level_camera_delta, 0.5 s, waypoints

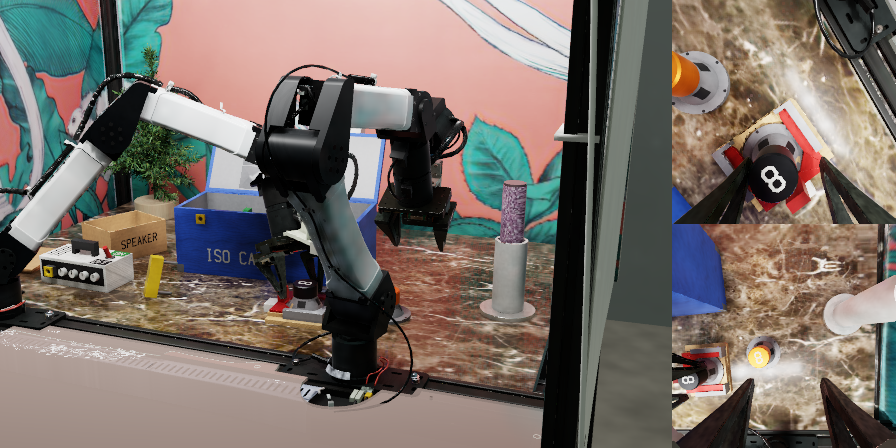R 132 380 1233, 15 91 38, 93 0 -37, 67. L -59 472 1264, 22 91 -36, -79 -5 -61, 71. Camera 518, 0 27 96, 100 0 0

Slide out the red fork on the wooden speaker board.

R500500500500500500501 L508498507503499498501
